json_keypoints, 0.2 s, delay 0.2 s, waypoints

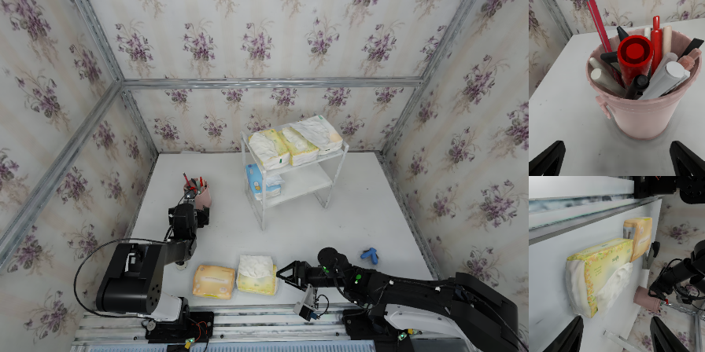R 114 -19 80, 14 87 -48, 4 48 88, 62. L 378 326 77, 87 20 -45, 13 -97 -19, 93. Camera -126 58 874, 64 -2 -77, -2 -100 1
{"right": {"points": [98.0, -123.3, 137.2, 112.8, -38.7, 43.9, 115.7, 0.3, 115.5]}, "left": {"points": [274.0, 301.6, 131.5, 385.5, 270.5, 66.5, 371.2, 380.9, 88.2]}}

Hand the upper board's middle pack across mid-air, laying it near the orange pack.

{"right": {"points": [89.6, -155.1, 213.6, 115.4, -74.3, 116.1, 139.5, -36.7, 200.8]}, "left": {"points": [274.0, 301.6, 131.6, 385.5, 270.6, 66.6, 371.2, 380.9, 88.3]}}
